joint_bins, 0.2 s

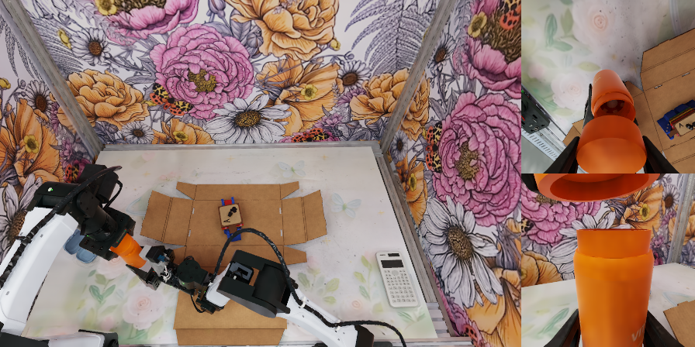R joints 67 145 76 77 0 0, 238 270 105, 38 91 15, 92 -38 1, 53. L joints -8 76 79 -86 1 -73, 226 270 212, 13 -3 -99, 90 -41 13, 53. Camera -119 -69 897, 63 -1 -77, -2 -100 0

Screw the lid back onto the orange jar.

128 128 128 128 128 128 33 129 133 128 129 128 128 129
